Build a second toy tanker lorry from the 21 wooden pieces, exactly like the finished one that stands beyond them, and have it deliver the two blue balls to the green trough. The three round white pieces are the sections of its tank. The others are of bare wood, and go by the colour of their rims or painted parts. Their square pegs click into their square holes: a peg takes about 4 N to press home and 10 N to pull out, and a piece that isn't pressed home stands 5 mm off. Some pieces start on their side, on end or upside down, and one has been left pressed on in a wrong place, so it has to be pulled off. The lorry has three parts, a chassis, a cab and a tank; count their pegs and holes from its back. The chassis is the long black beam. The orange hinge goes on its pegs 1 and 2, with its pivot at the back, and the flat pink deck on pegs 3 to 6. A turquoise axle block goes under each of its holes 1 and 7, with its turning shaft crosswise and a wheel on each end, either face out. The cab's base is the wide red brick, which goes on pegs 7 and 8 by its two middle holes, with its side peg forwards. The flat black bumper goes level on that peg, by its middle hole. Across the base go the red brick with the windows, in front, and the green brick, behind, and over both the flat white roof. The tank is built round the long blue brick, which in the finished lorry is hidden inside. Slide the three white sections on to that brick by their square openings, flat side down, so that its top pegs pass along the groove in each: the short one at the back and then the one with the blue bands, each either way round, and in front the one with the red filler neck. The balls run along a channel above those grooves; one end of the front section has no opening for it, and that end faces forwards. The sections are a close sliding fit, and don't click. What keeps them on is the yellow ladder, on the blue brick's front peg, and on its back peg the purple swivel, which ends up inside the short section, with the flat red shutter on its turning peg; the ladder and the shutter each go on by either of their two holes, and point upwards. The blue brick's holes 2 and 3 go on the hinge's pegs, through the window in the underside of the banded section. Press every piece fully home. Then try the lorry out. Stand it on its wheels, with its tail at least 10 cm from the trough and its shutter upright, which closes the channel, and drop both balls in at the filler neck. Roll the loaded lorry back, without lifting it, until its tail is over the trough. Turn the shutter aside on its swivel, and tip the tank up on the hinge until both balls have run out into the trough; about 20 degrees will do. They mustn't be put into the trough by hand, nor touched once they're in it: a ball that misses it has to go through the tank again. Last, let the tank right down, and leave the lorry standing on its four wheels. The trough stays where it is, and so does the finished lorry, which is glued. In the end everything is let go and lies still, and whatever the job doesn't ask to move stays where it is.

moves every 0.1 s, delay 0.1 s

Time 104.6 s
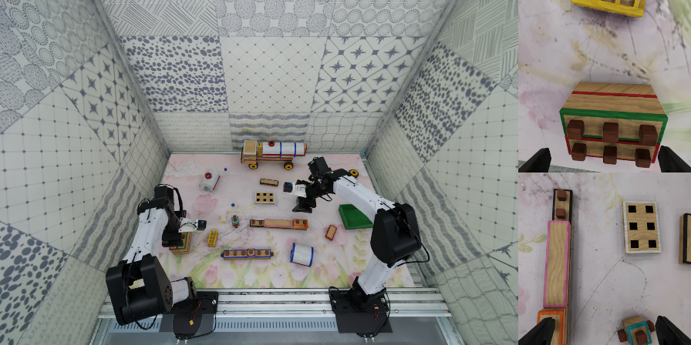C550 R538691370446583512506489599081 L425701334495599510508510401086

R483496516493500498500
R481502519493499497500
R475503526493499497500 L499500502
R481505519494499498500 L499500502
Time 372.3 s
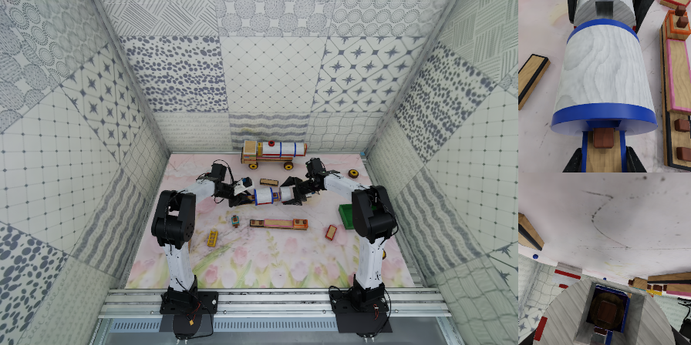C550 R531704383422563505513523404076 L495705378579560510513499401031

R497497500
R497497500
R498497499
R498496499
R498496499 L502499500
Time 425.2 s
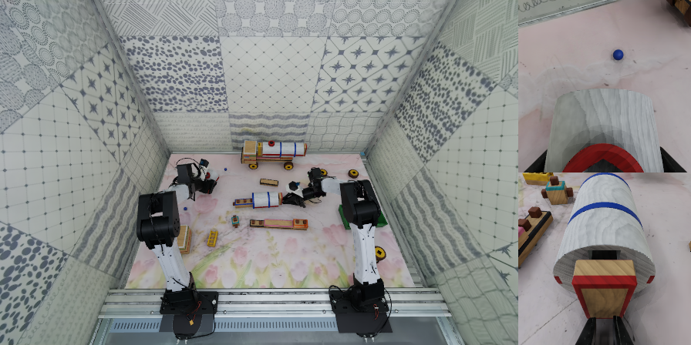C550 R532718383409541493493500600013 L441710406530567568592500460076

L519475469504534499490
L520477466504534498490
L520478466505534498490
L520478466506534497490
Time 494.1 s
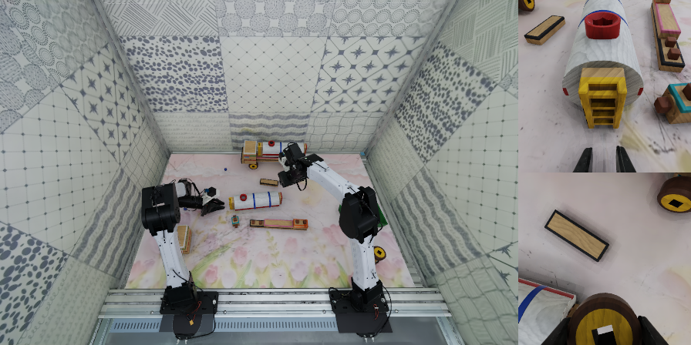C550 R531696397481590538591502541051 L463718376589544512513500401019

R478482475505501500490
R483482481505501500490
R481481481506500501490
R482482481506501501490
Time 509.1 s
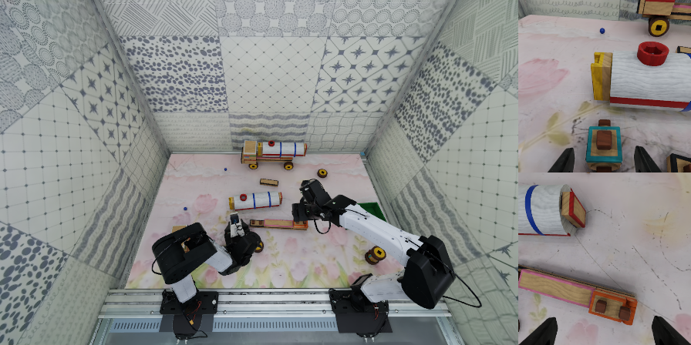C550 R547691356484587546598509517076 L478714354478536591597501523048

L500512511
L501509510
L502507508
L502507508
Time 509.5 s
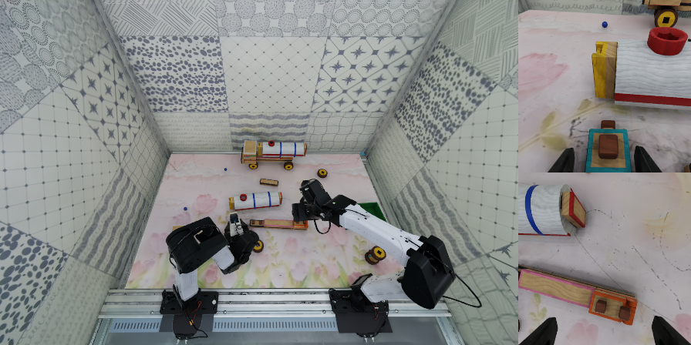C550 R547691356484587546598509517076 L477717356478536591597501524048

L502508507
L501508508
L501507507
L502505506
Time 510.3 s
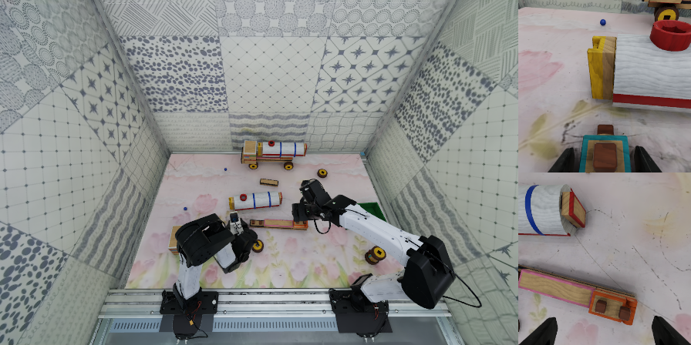C550 R547691356484587546598509517076 L477720358478535591597500523048

L500503502
L500503501
L501502501
L501502500
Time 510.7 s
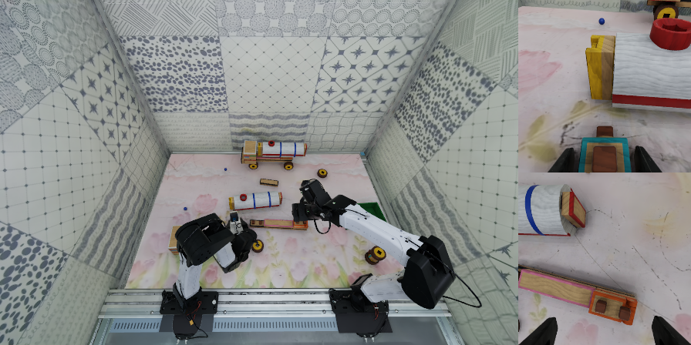C550 R547691356484587546598509517076 L477720359480536591598500522048

hold
hold
hold
hold
L499499500500499499460
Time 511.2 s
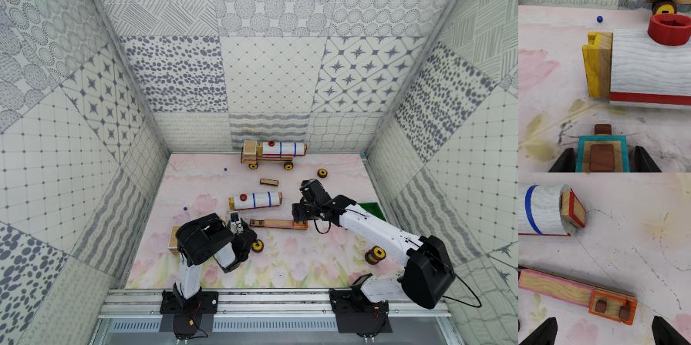C550 R547691356484587546598509517076 L477721359480536591598501521048

L499500500500499499460
L499500500500499499470
L500500500500500500470
L499500500500500500470
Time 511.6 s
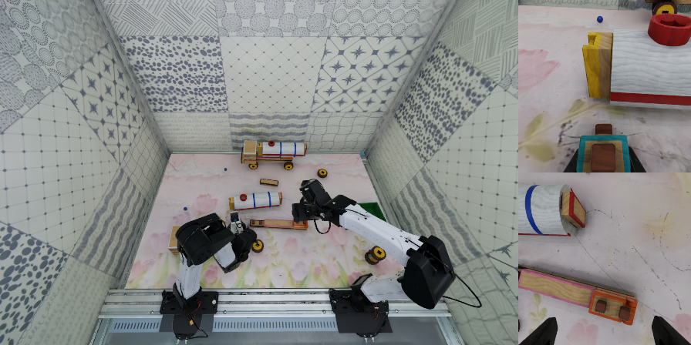C550 R547691356484587546598509517076 L477721359480536591598501521031

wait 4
L501491499502500497490
L501482499504500495490
L503474497499498492490
L504470494492496490490
L506475490484495489490
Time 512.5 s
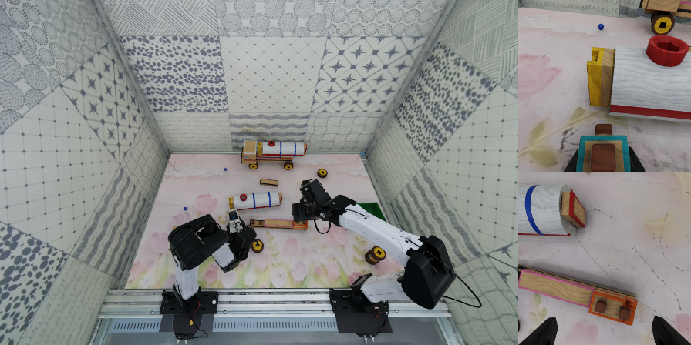C550 R547691356484587546598509517076 L477715359481536591597494523031

L508486485478495490490
L506503476472495493490
L503511470469495495490
L503510468469494494490
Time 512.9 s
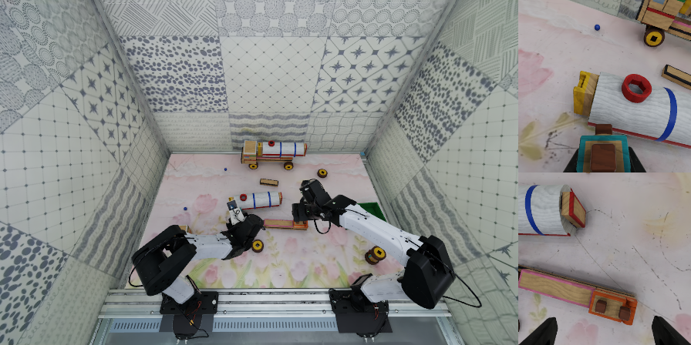C550 R547691356484587546598509517076 L484705359483553583593481531031

L503505467471494493490
L504502467472493492490
L505500467473493491490
L506499467473493490490
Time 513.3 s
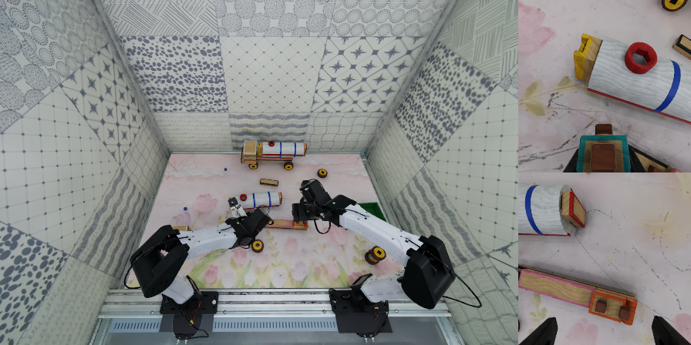C550 R547691356484587546598509517076 L487704353485572568589480540031

L507499467473493490490
L508501467473493491490
L508502468472493491490
L508504468472494491490
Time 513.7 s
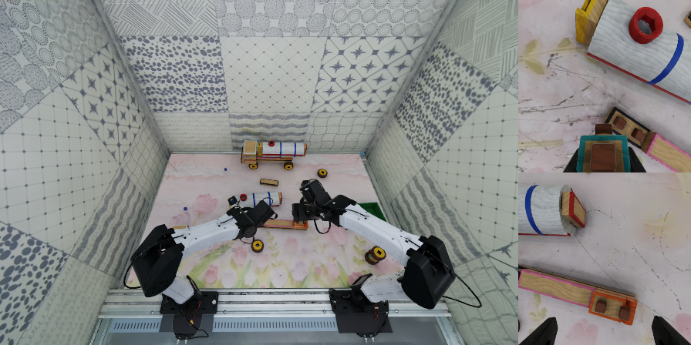C550 R547691356484587546598509517076 L493701346494588548583478552031

L508504468472493491490
L509504468473493491490
L510503469473493490490
L510503469473494490490
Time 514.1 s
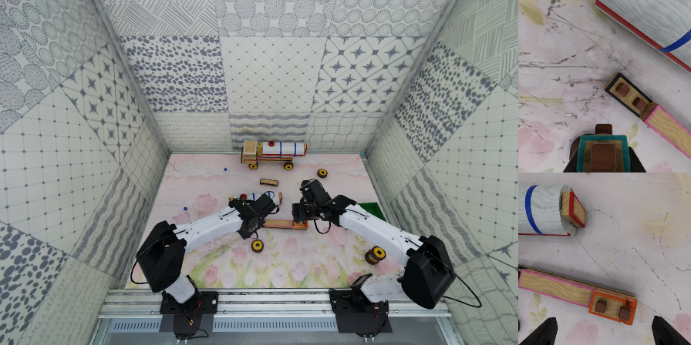C550 R547691356484587546598509517076 L498701340503597526576481562031

L511503470473493489490
L512504471473494489490
L512505471472494489490
L511507473473494489490
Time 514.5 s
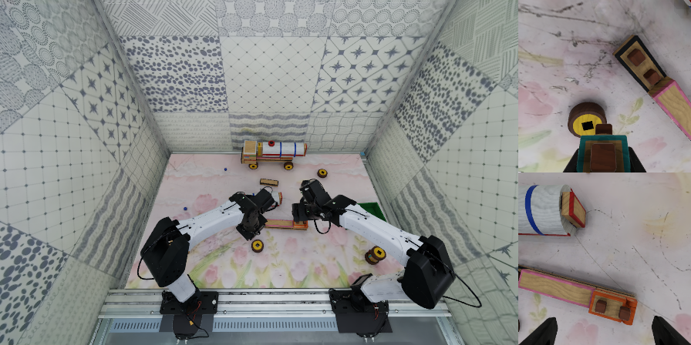C550 R547691356484587546598509517076 L501702335513599507570486570031

L511508474473494488490
L508511478477495490490
L506512481481496493490
L504513483485498495490
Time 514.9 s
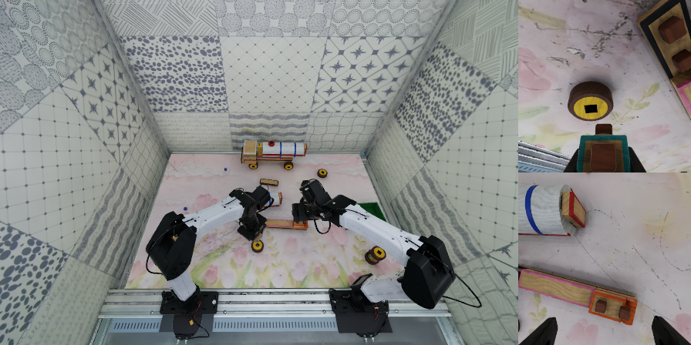C550 R547691356484587546598509517076 L505705331525596488564493576031

L501512485489499497490
L499511487491499499490
L498511489494500500490
L497512490494500501490
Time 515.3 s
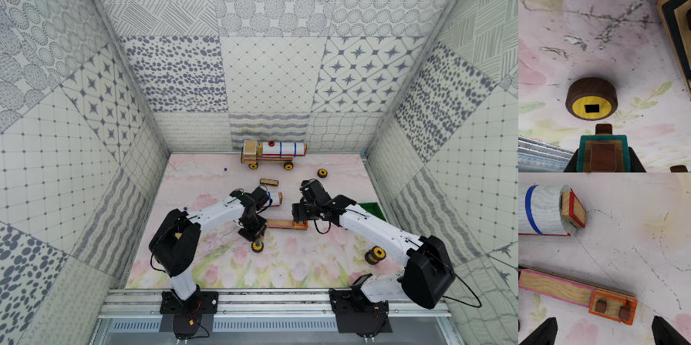C550 R547691356484587546598509517076 L506707330530594482563495577031

L495514490495500502490
L495512491495500502490
L495509491495500502490
L496506492495500502490
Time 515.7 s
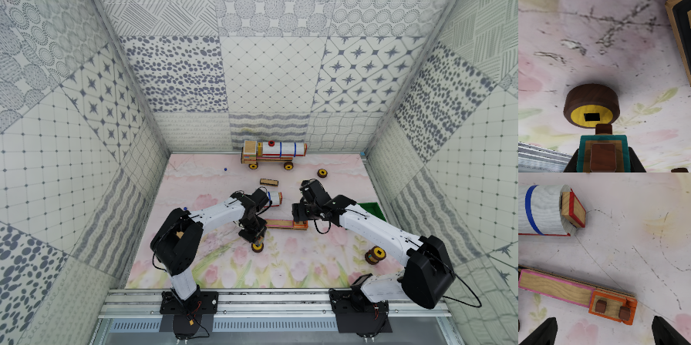C550 R547691356484587546598509517076 L506710330530594481563495578031

L496505491495500502490
L495504491495500502490
L495504491495500502490
L495504491496500502490
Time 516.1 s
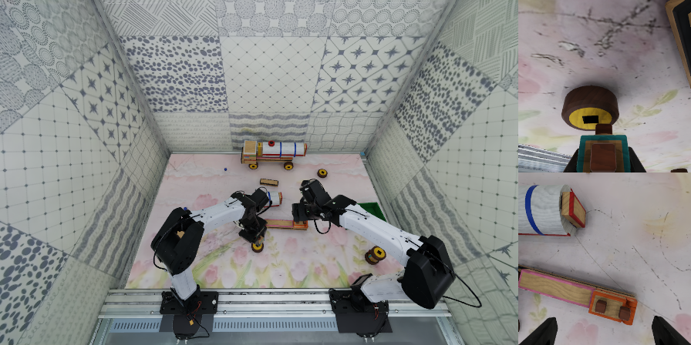C550 R547691356484587546598509517076 L506710330530593481563496578031

L495503492496500502490
L496502494497500502490
L498500497
hold
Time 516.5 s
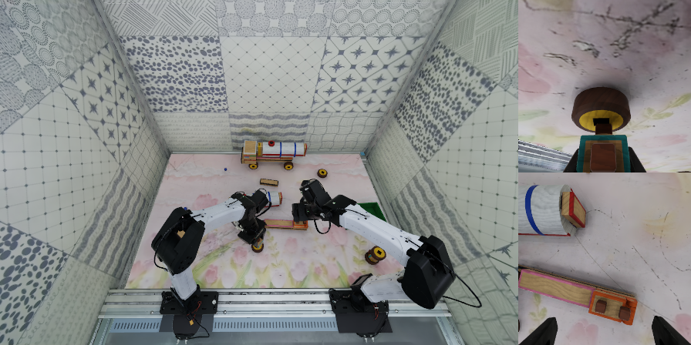C550 R547691356484587546598509517076 L505711328528593477563500578031

hold
hold
hold
L501499501
L501499501
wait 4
L501499501
L501499502501500499490
L501500502
L501500502
L501501501
L501502501500500500490
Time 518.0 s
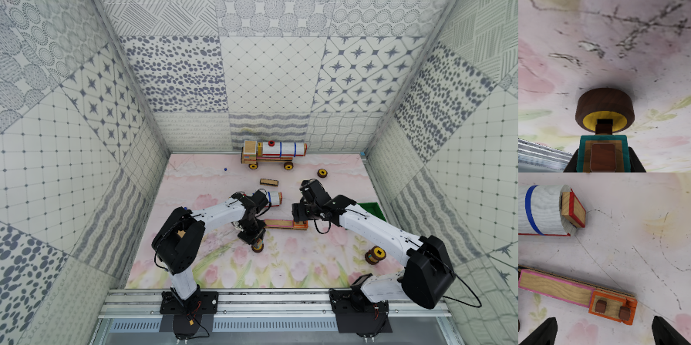C550 R547691356484587546598509517076 L505711327528593477563500578031

L500504500
L499505499
L499506499498500501490
L499507498
L498506498
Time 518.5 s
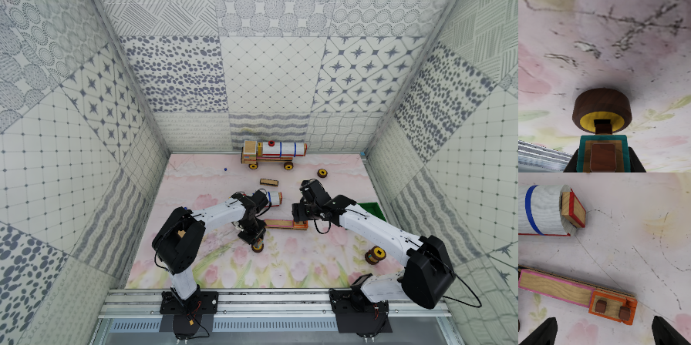C550 R547691356484587546598509517076 L505712328528593477563500578031

L499504499
L499503499
L499503499
L499503499
L499502499
L499502499
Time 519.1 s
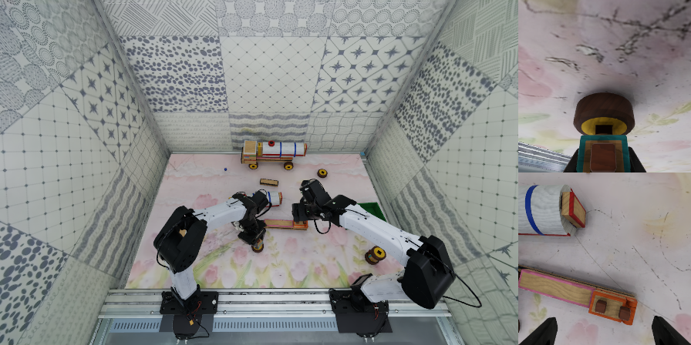C550 R547691356484587546598509517076 L505713328528593476563501578031

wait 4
L499507500
L498511500500500499490
L498511500
L497512500
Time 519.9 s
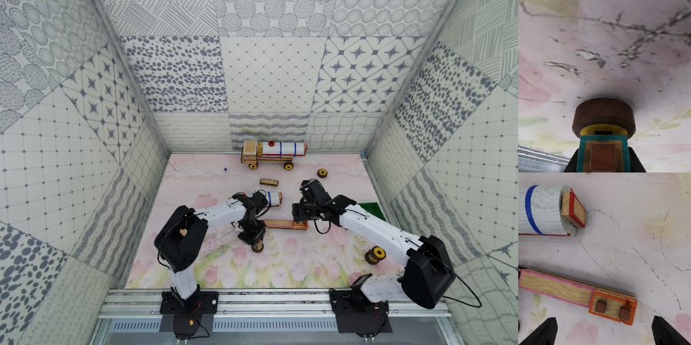C550 R547691356484587546598509517076 L505714328529593476562501579031

L497512500501501502490
L497511500501502503490
L496511500501502503490
L496511499501502503490
L498506499501501502490
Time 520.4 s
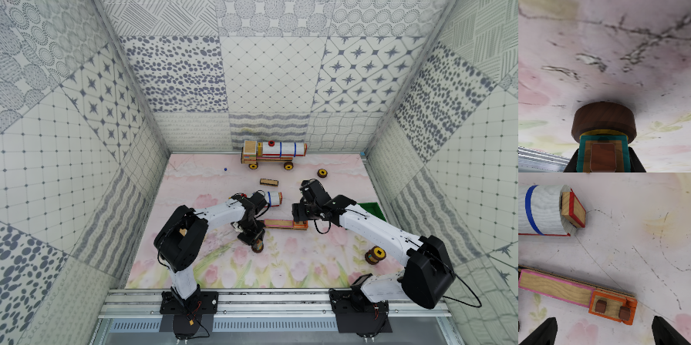C550 R547691356484587546598509517076 L505715327530592475562501579031

L500501499501501500490
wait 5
L499502501
L499502501
hold
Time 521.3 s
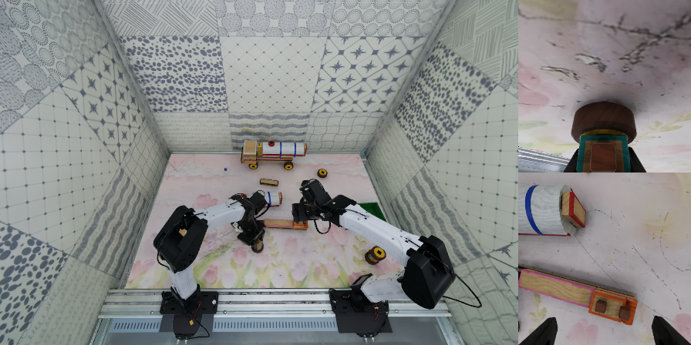C550 R547691356484587546598509517076 L505715327530592476562500578031

L500501500500500500525
L500500500500500500525
L500500500500500500522
L501497501
L501496501
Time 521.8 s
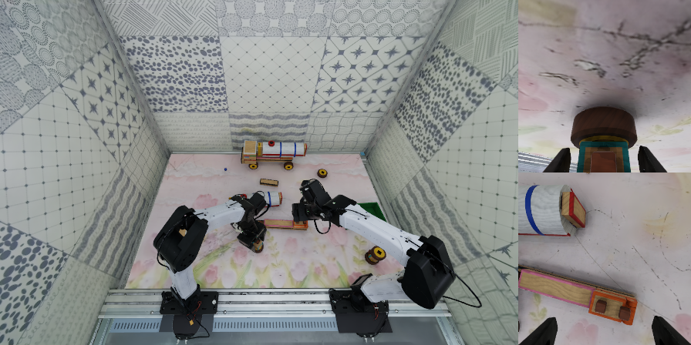C550 R547691356484587546598509517076 L505716328530592477562500578054

L501496501
L501497501
L501497501
L501496501
L501497501
L501497501
L501498501
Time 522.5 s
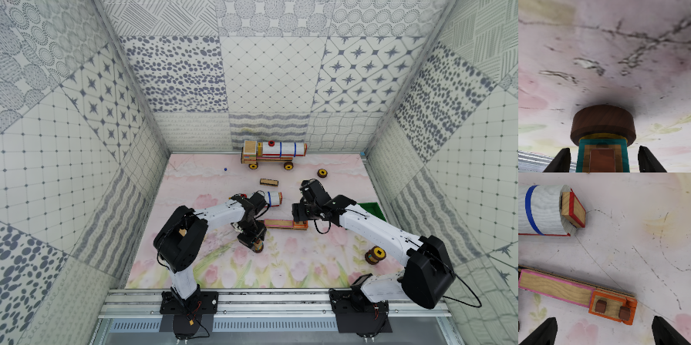C550 R547691356484587546598509517076 L505715328530592477562500578054

hold
hold
hold
hold
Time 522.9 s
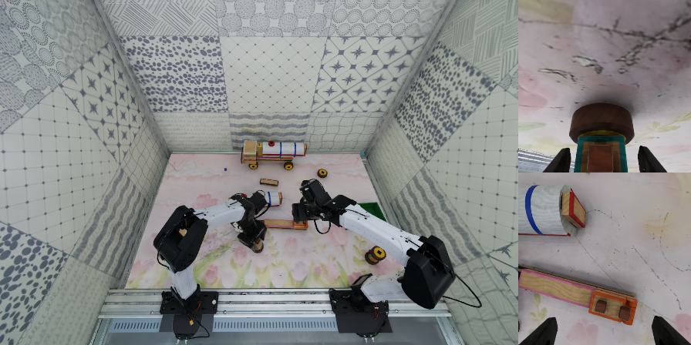C550 R547691356484587546598509517076 L505715328530592476562500578054

R504502508500500500494 L499493501501499499500
R509504516500500499494 L498486502502499498500
R515507528 L497477503504499497500
R515509535501497499500 L497469505505499495500
R513510536501495500500 L497466506506499495500
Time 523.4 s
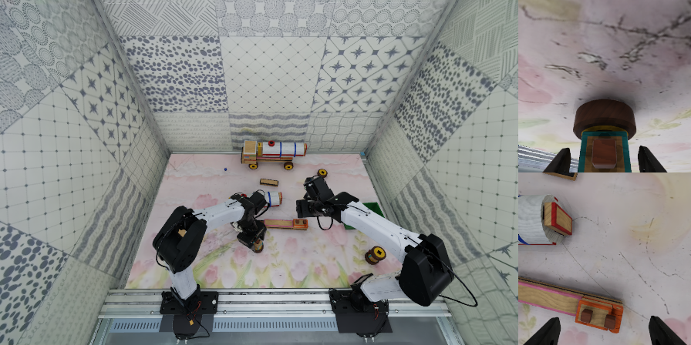C550 R552692361487587547599508513071 L504713328530592477562500578054

R512508537501494500500 L496470506505499495500
R511506539501494501500 L496476503504499496500
R512506541502494501500 L496480502503499497500
R507506530501494501500 L498483501503499497500
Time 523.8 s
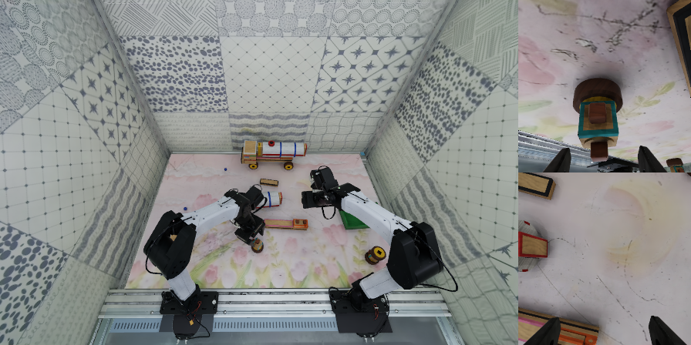C550 R561694375489587548599506513071 L503705329533592481561494579054

R507507529501493500500 L499486502503499497500
R508507532501493500500 L499489502503499497500
R514507539501494500500 L500491502502499498500
R510508530500495501500 L500492502502499498500
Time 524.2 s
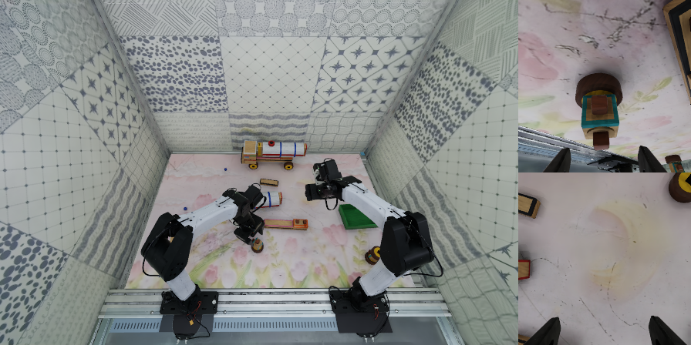C550 R566695384489587548599504515071 L503704329534592481561494579054

R509509529500495501500 L500492502502499498500
R509509531500494501500 L500493502502499498500
R514510538500495500500 L500495502
R511511528500495500500 L501498501
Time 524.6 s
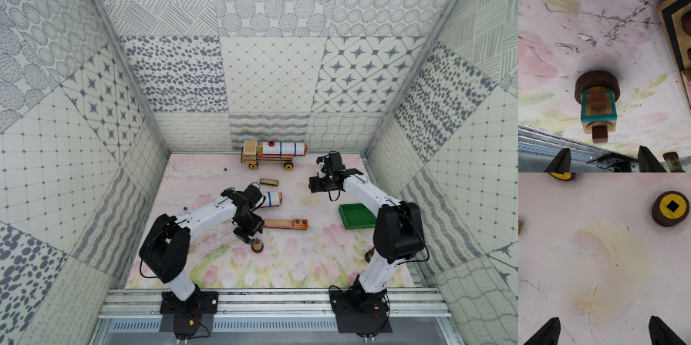C550 R571695393489586549599504516071 L503702330535592483561491579054

R510513525499495500500
R510513527499494500500
R514513536499495500500
R511515526498496500500
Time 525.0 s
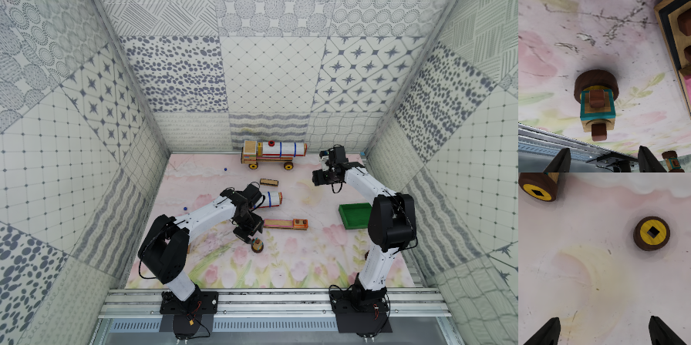C550 R576696404490585551599502517071 L503702330535592483561491579054

R510518523497496500500
R510520524497495500500
R513521533498495500500
R511521523497496501500
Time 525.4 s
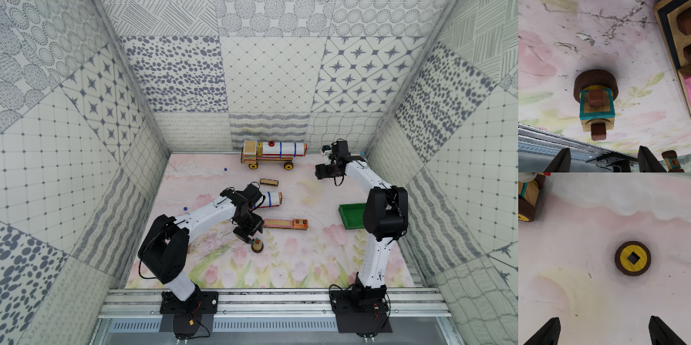C550 R582698416491585552598499518071 L503702330536592484561491579054

R508525518496495501500
R503525515496495501500
R501525518497495501500
R501526515497496501500
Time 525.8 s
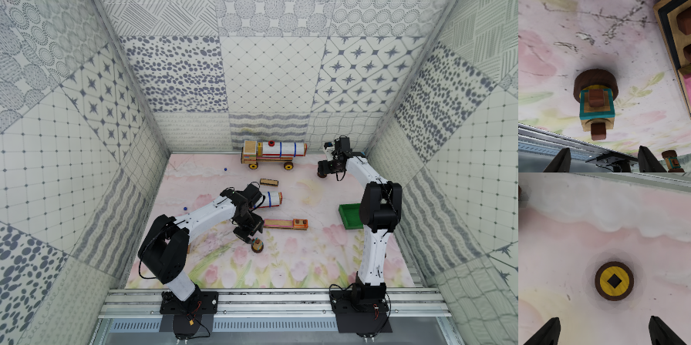C550 R586702423492585552598498519071 L503702330536592483560491579054

R501525511497496501500
R499520506497496501500
R498519504497496502500
R497520503497497502500
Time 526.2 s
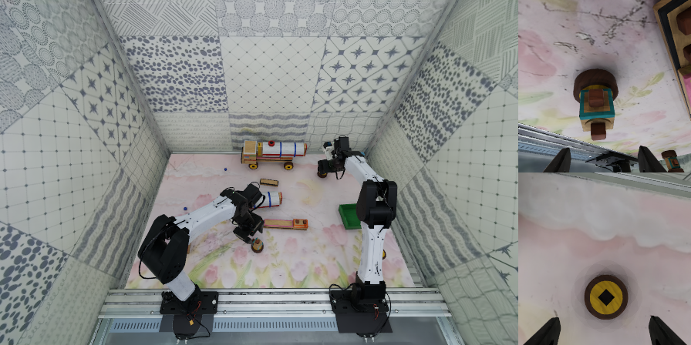C550 R588705426492585552598497520071 L503702330536592484560491579054

R497522503497497502500
R497524503497498502500
R498524503497498502500
R498521505498498502500
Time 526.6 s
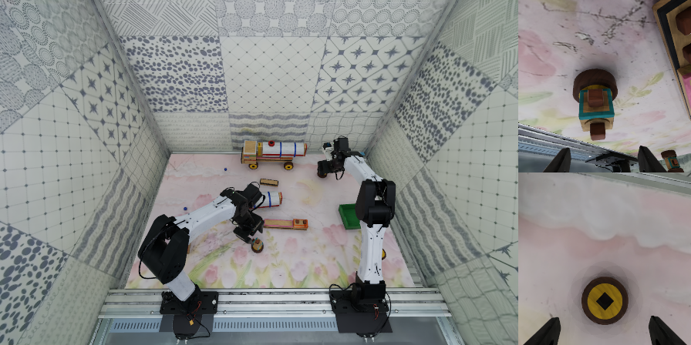C550 R588708427492586551598497520071 L503702330536592484560491579054

R498517505
R497515504
R497513503500498502500
R496512503500497502500
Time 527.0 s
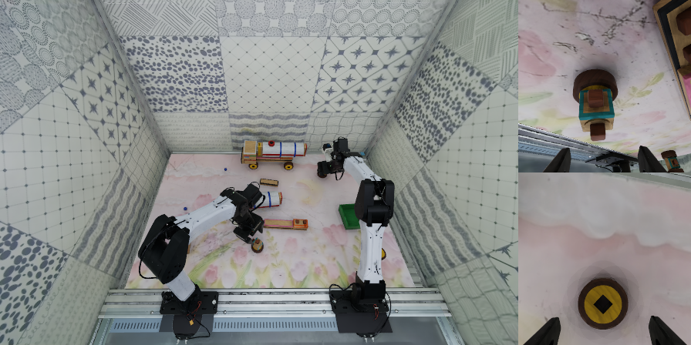C550 R588709427492586550598497520071 L503702330536592483560491579054

R496513503499497502500
R496514501499498502500
R497513501
R498508500
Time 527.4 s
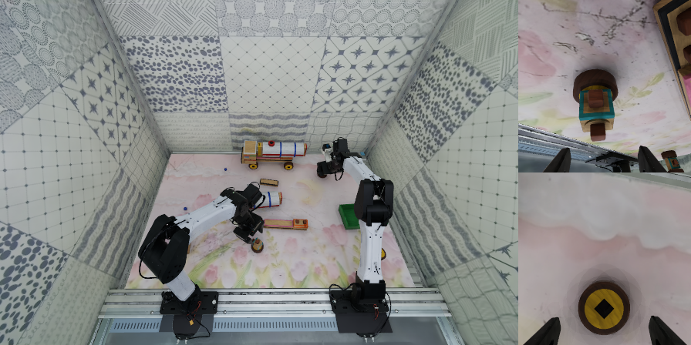C550 R588711428491586550598498521071 L503702330536592483560491579054

R499505500
R499503499
R500504498
R500503498
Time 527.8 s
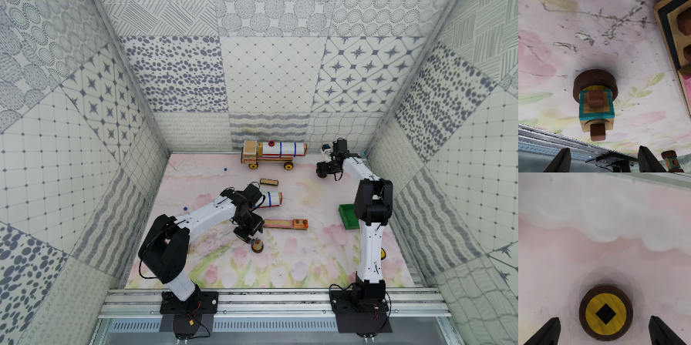C550 R587712428489586551598499522071 L503702330536592483560491579054

R500503498
R500503498
R500503498
R500502498
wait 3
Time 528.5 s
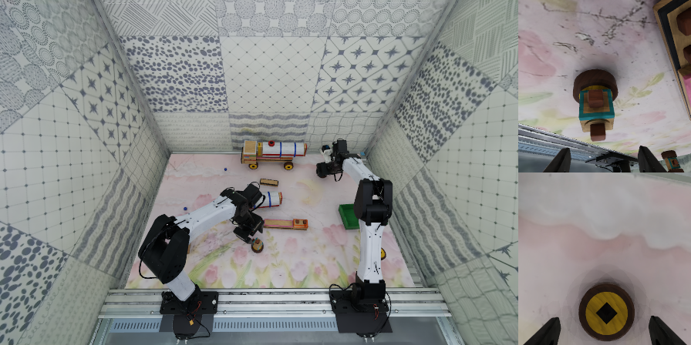C550 R587713428489586550598499522071 L503702330536592483560491579054

hold
R500505502
R501510503
R501514504
R501512504
R500509504
R500507504
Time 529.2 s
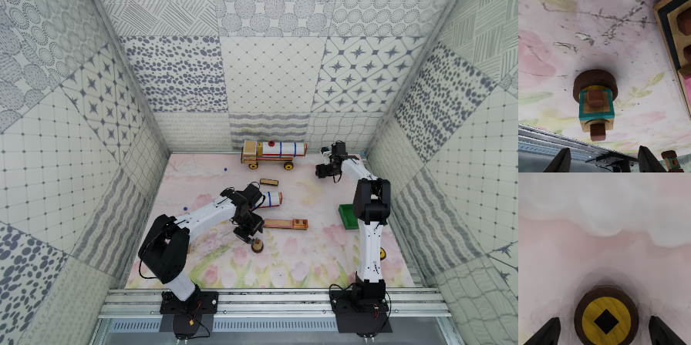C550 R587717428489587549598499522071 L503702330536592483560491579054

R500507505
R499508505
R499507504
R499504503
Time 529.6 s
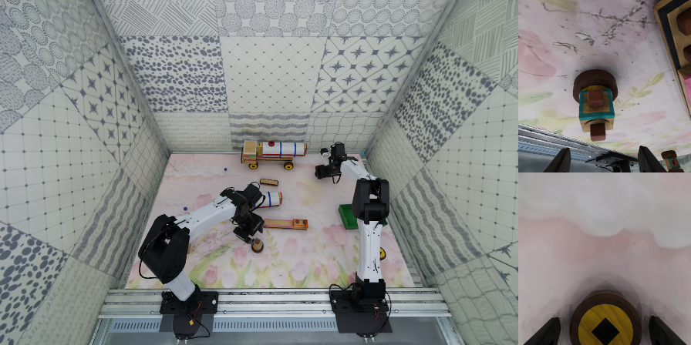C550 R587719429489587549598499522071 L503702330536592483560491579054

R499499503
R499498503
R499499502
R499499502
